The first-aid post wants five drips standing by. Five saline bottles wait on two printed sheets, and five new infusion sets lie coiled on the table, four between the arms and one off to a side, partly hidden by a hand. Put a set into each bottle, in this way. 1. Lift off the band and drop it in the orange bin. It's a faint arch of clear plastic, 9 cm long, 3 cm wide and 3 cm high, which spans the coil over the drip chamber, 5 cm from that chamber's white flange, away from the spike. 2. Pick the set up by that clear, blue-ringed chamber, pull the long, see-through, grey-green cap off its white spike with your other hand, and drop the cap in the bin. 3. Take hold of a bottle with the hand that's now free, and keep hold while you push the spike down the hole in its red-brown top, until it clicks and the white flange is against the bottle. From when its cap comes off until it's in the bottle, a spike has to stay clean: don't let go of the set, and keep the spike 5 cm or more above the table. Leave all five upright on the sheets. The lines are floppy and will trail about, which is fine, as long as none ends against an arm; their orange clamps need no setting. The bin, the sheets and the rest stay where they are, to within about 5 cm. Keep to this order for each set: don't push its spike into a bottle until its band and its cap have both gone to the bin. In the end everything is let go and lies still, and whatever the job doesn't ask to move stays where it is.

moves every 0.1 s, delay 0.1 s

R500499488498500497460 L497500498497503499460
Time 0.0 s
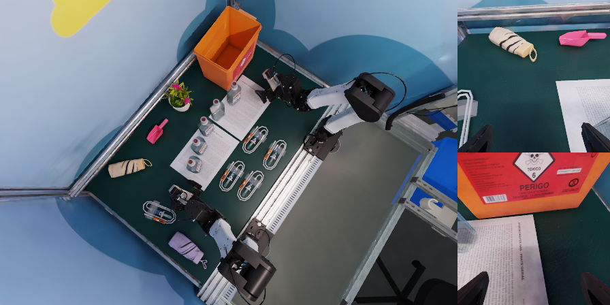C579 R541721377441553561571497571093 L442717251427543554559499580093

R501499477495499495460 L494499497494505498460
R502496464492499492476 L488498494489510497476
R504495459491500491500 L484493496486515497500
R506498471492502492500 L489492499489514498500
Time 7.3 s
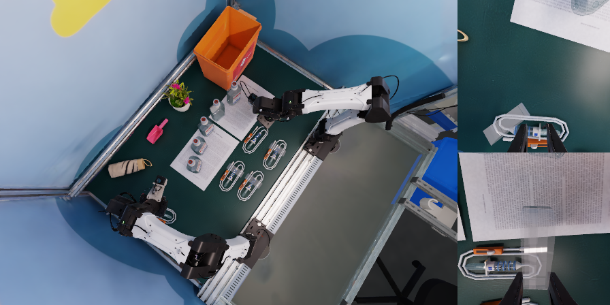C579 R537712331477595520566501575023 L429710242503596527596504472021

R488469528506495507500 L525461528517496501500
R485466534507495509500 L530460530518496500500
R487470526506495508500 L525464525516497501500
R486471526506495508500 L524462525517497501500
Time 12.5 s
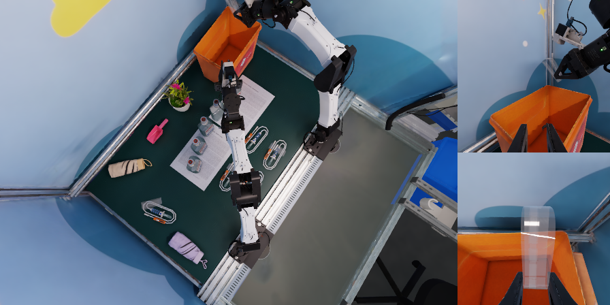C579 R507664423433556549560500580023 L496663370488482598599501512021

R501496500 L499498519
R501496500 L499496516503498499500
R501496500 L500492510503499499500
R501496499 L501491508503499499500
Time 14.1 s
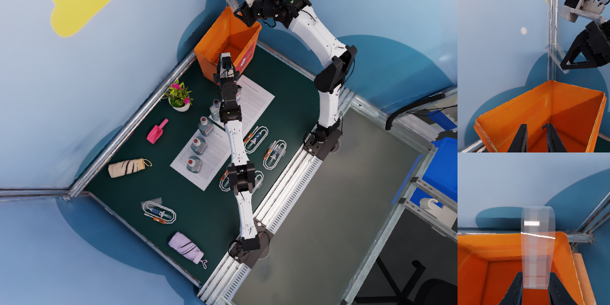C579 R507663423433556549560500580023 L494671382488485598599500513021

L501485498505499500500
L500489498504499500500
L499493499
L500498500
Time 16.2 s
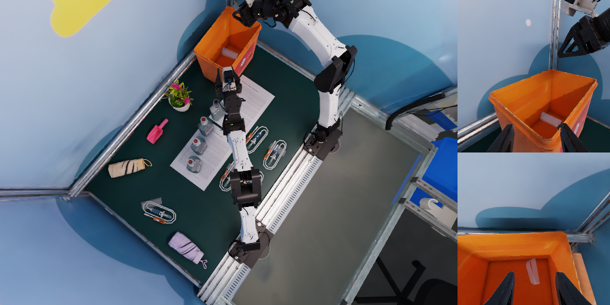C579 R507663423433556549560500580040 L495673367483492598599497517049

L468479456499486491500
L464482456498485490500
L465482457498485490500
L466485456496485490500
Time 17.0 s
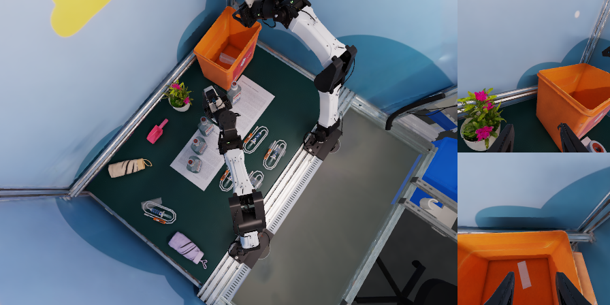C579 R507664423433556549560500580040 L478674343457509590588482544049

L468499455492485489500
L469500454492485489500
L470502453492485489500
L471504453491486489500
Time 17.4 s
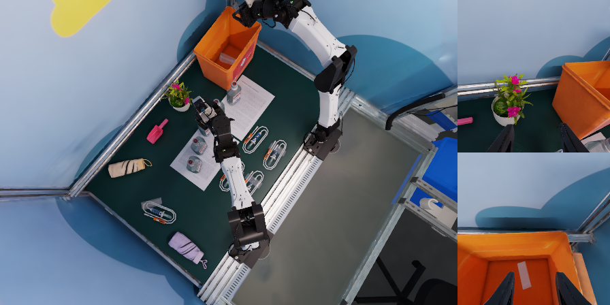C579 R507664423433556549560500580040 L469676331447521582579477557049

L471505452491486489500
L471506452491486489500
L473507453491486489500
L474508452490486489500
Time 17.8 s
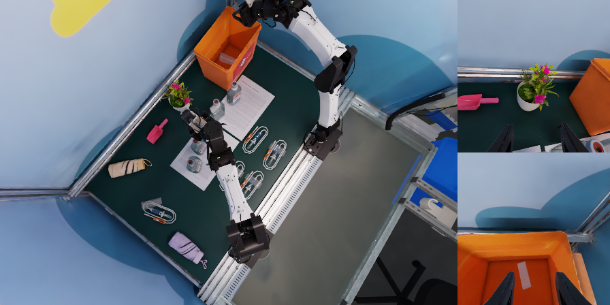C579 R507664423433556549560500580040 L462679321441532574570474567049

L474509451490485489500
L475509451490486489500
L475508450490486489500
L476507450491486489500
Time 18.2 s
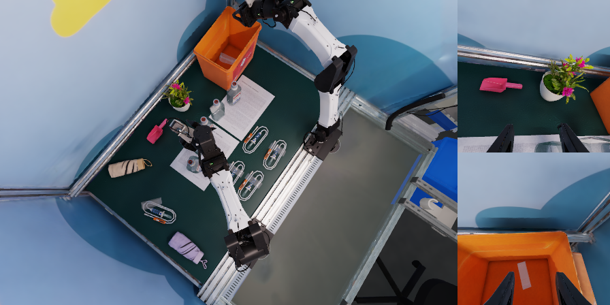C579 R507664423433556549560500580040 L453684309436545562557474578049

L477504452491486490500
L478502453492486490500
L477499454492486491500
L477497455493486491500
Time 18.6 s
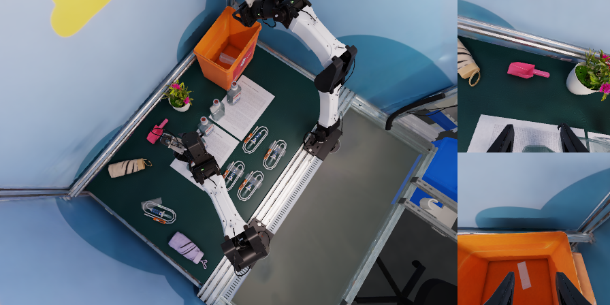C579 R507664423433556549560500580040 L446691297435559548544477587049

L477497455493486491500
L478501455492486491500
L480504457492487490500
L480509457491487489500
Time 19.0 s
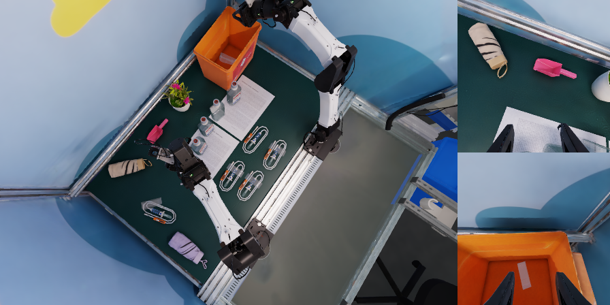C579 R507664423433556549560500580040 L438692285435567535529480594049

L479514457490487488500
L481517457489488488500
L482517457489488487500
L483516457490488487500
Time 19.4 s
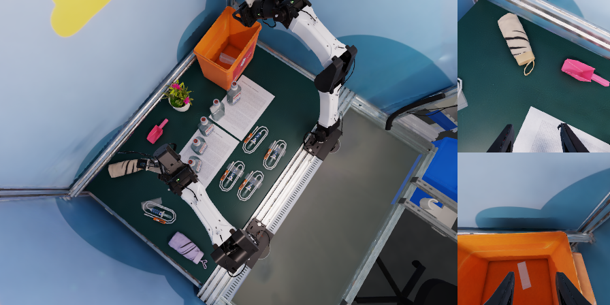C579 R507664423433556549560500580040 L429697273438576520514486598049

L483514459490488487500
L484515457490488487500
L485516457490488487500
L487516457490488487500
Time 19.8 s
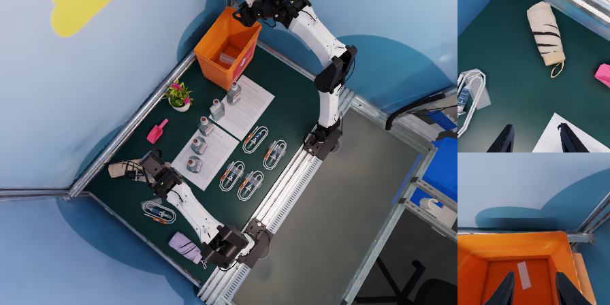C579 R507664423433556549560500580040 L421702262444583506500493600049

L486515456490488486500
L486515456490488486500
L487514456489488486500
L489516456489488486500
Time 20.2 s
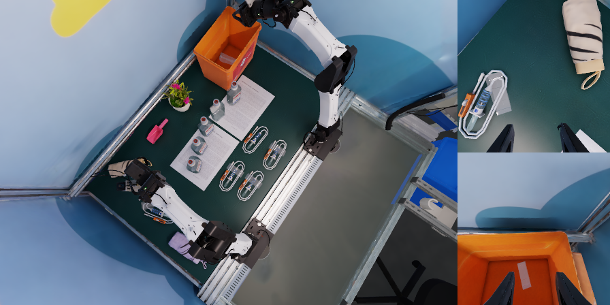C579 R507664423433556549560500580040 L414708251454588493487501599049

L490518458489488485500
L491517459489488486500
L497511467490491489500
L502510472490492490500
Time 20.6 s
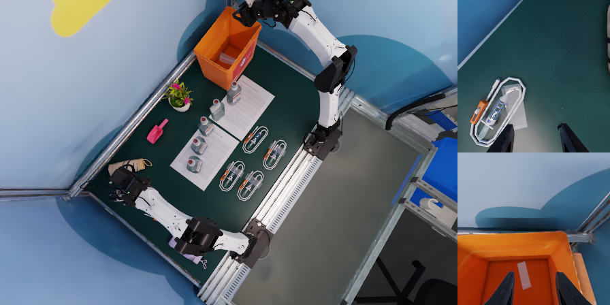C579 R507664423433556549560500580040 L406715242465592482476509597049

L503508476491493491500
L500508480491493492500
L501509479492494492500
L503507478492494492500
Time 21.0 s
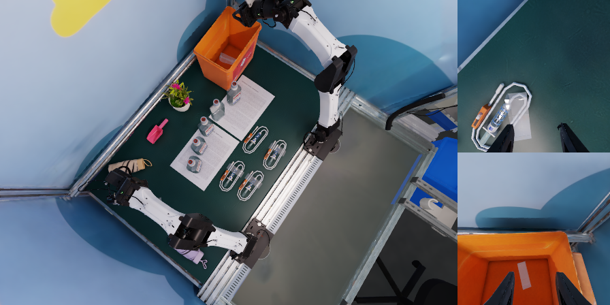C579 R507664423433556549560500580040 L403719240471593477472514595049

L505504478492495493500
L504501480493495494500
L505501481493496494500
L504502481493496494500
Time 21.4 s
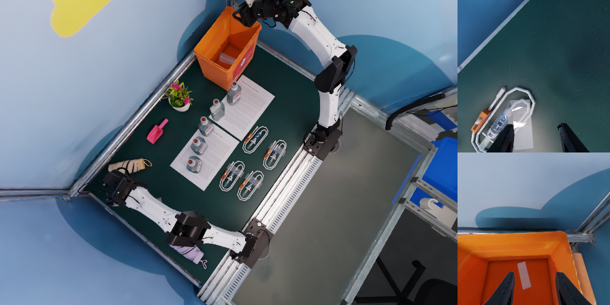C579 R507664423433556549560500580040 L402722238475593474469518593049

L505502481493496494500
L506500482493496495500
L508498483493497495500
L509496485494498496500
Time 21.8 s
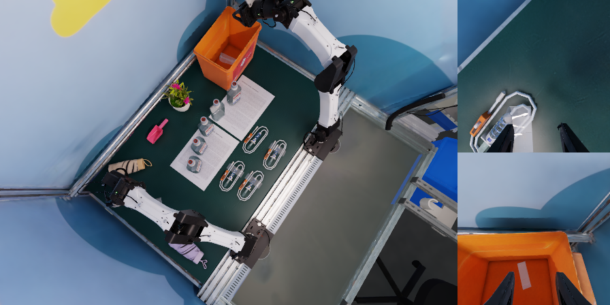C579 R507664423433556549560500580040 L401724236477593472467520592049

L508495485495498496500
L508495486495498497500
L508495486495498496500
L507495487495499497500
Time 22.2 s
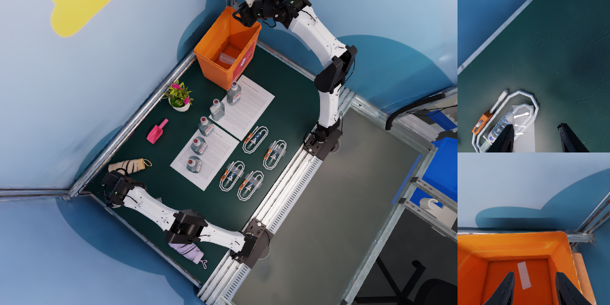C579 R507664423433556549560500580040 L401724235479593470466521592049

L505496490497499498500
L503498494
L502499498
L502499500
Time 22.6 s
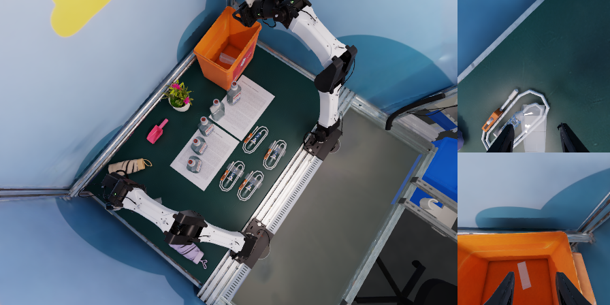C579 R507664423433556549560500580040 L402723233481592467466525590049

L501499501
hold
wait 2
L500498501
L500497501
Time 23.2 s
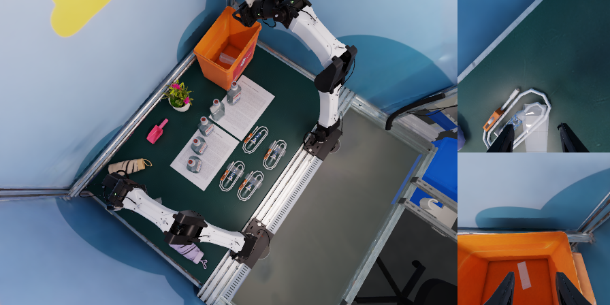C579 R507664423433556549560500580040 L403724232482592466466526590049

L499497501
L499496501
L498496501
L498496501
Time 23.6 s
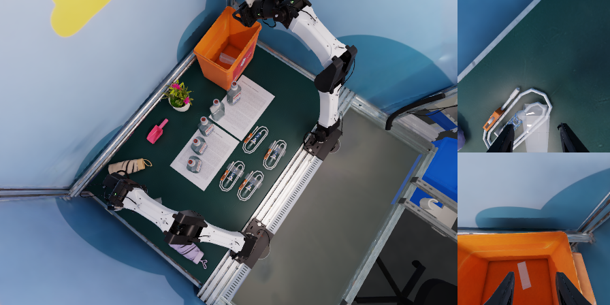C579 R507664423433556549560500580040 L403724232482592466466526590049

L497502498
L496509495
L495515493502500501500
L492518492503500502500
L491517494503500502500
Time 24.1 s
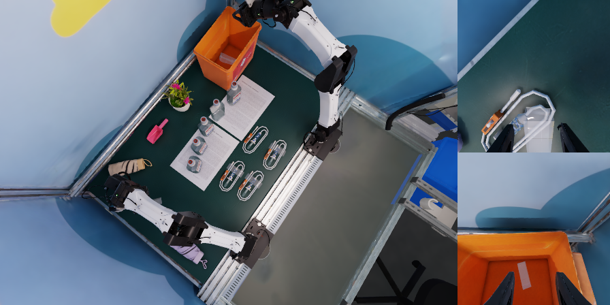C579 R507664423433556549560500580040 L404727230483592466465527590049

L490515497504501502500
L491511501504501503500
L493510502503502502500
L495505503503502501500
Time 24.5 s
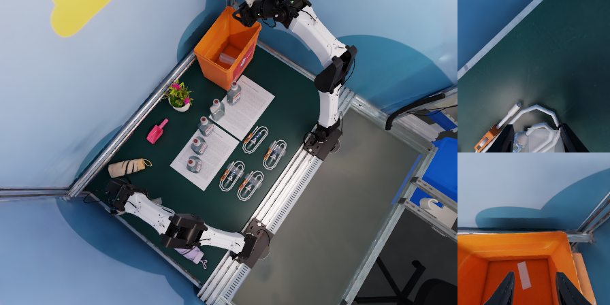C579 R507664423433556549560500580040 L402732228482592466463525590049

L495501503503502501500
L497501502502502500471
L499501502502501499471
L499501502502501499483
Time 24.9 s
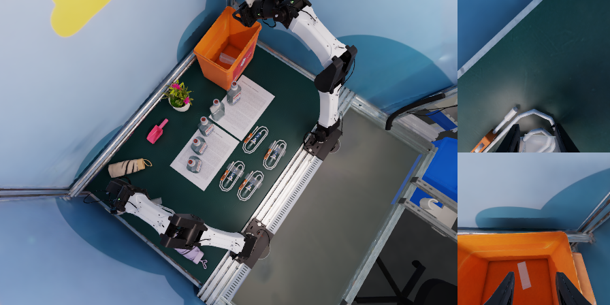C579 R507664423433556549560500580040 L401733228480592467463524590030

L499501502
L499501502
hold
L500496503
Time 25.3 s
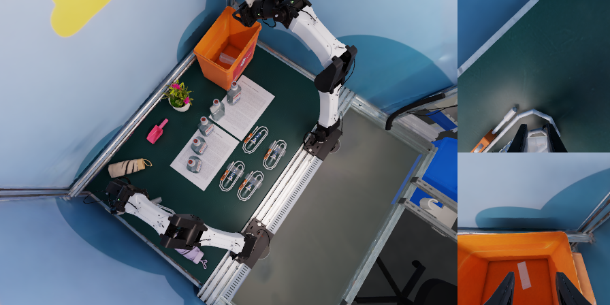C579 R507664423433556549560500580040 L401733228481593468464523590021

L501492504
L503483506500501501500
L506476508500502501500
L510465509502504503500
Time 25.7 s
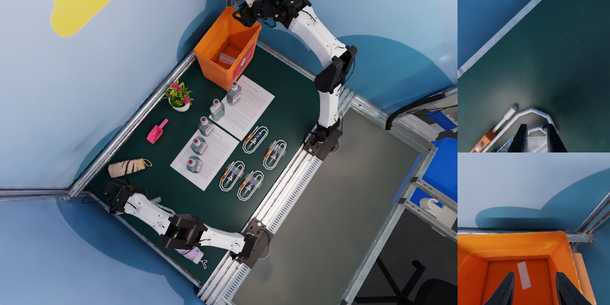C579 R507664423433556549560500580040 L401731228481593469464523591021

L512455513504506506500
L514451515505509507500
L514454516506510508500
L509475512504508505500
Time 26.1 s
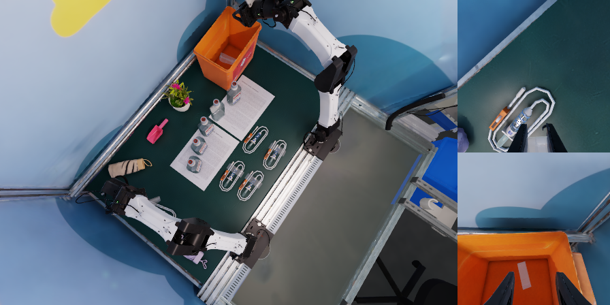C579 R507664423433556549560500580040 L404717231474593474468517593021

L505493509502505502500
L501506507
L502511505
L502510505
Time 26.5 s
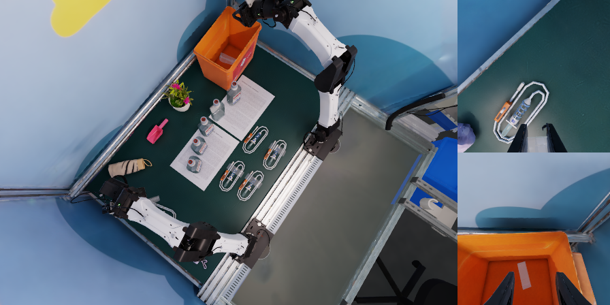C579 R507664423433556549560500580040 L405710232469592478471513595021

L502510504
L502508504
L501507503
L500505502
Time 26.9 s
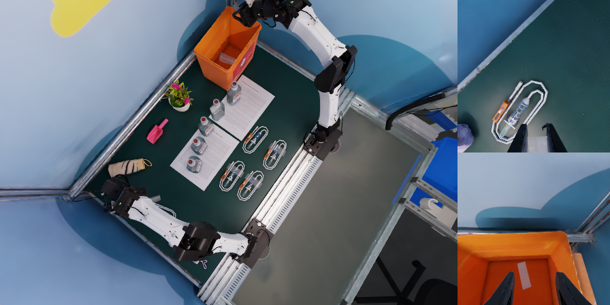C579 R507664423433556549560500580040 L406711233469593479473513595021

L499504500
L499503500
L500503500
L500504500
L500503500
L500502500
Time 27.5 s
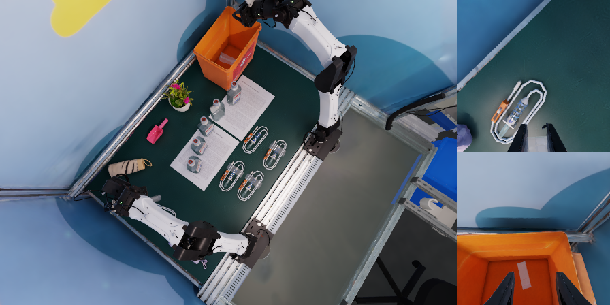C579 R507664423433556549560500580040 L406712233469593478473513595021

hold
hold
hold
L505492506502503503500
L510485513504505505500
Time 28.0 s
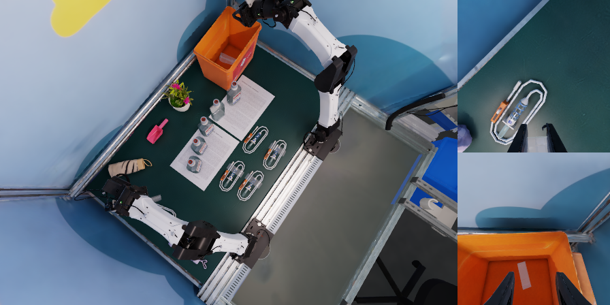C579 R507664423433556549560500580040 L406713233470593478473513595021

L520472525507511509500
L525451536511515515500
L526437543515517520500
L524434545516517522500
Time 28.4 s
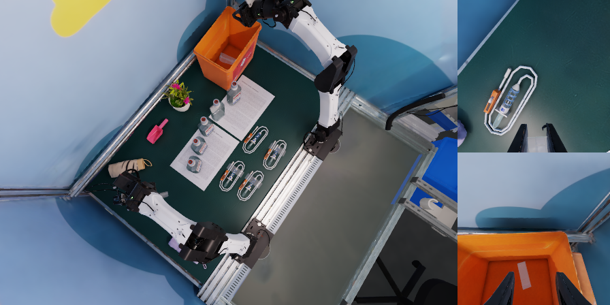C579 R507664423433556549560500580040 L414710240464592485483509598021

L523440544516517521500
L523446543515517519500
L525449543515518518500
L526446543515518518500
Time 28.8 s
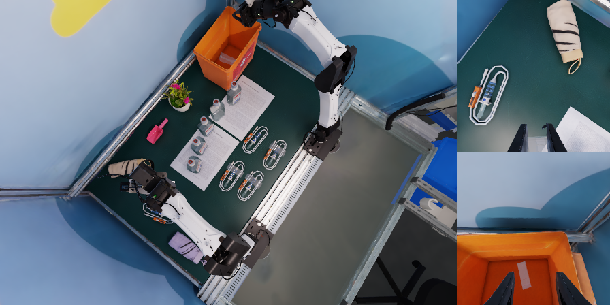C579 R507664423433556549560500580040 L424695254448585505501494600021

L527445543516518519500
L527444543517518519500
L528446543517518519500
L528447544516518519500
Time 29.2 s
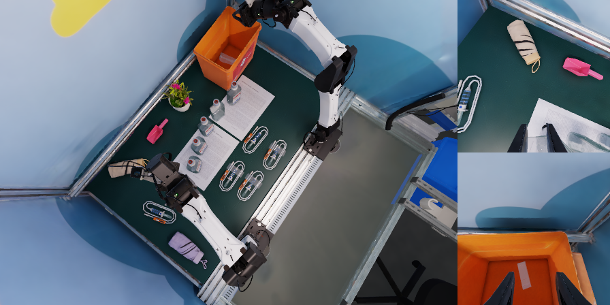C579 R507664423433556549560500580040 L434683268439575526522483596021

L526451541516516518500
L524455538515515517500
L520459531514513516500
L520460531514512515500
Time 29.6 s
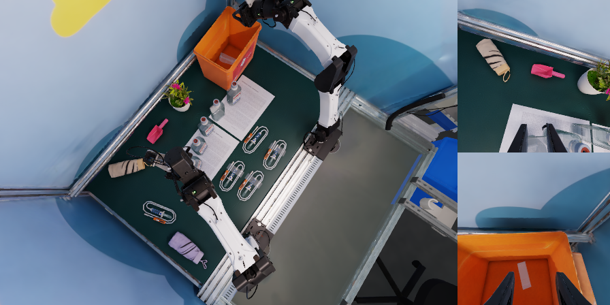C579 R507664423433556549560500580040 L444674281436562545540477589021

L522460532515513516500
L521460530514512515500
L523460530515512515500
L524459531516513516500
